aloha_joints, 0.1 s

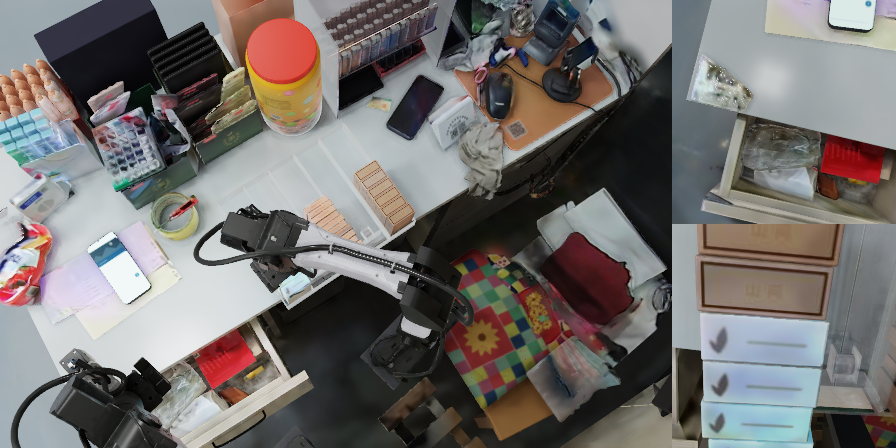R joints 23 91 80 -77 4 29, 265 -101 147, 5 -5 -100, -10 -99 4, 70. L joints 12 77 98 -84 7 12, 276 245 298, 47 -2 -88, -1 -100 1, 92. Camera 3 46 1442, 19 -20 -96, -72 -70 1
[0.214, 1.343, 1.703, -1.462, 0.126, 0.202, 1.00, 0.409, 1.593, 1.394, -1.350, 0.072, 0.515, 0.77]

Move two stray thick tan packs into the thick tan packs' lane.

[0.214, 1.343, 1.703, -1.462, 0.126, 0.202, 1.00, 0.336, 1.756, 1.594, -1.395, 0.029, 0.489, 0.79]
